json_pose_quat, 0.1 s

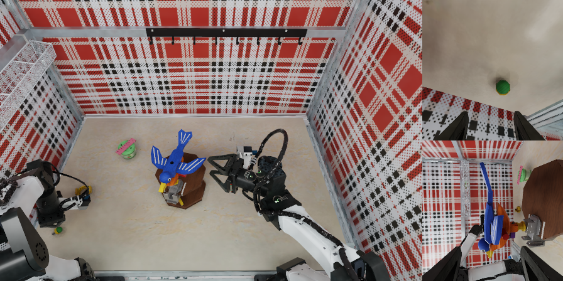R 283 -74 257, 47 88 -9, -3 -9 -100, 68. L 200 458 70, -6 26 -96, -90 -42 -6, 49. Camera -124 -61 876, 64 -1 -77, -1 -100 1
{"right": {"position": [0.283, -0.074, 0.257], "rotation": [0.653, -0.718, 0.175, -0.167], "gripper": 0.068}, "left": {"position": [0.200, 0.458, 0.070], "rotation": [0.097, -0.839, 0.528, 0.095], "gripper": 0.049}}

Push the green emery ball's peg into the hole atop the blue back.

{"right": {"rotation": [0.653, -0.718, 0.174, -0.167]}, "left": {"position": [0.187, 0.451, 0.062], "rotation": [0.070, -0.838, 0.528, 0.117]}}
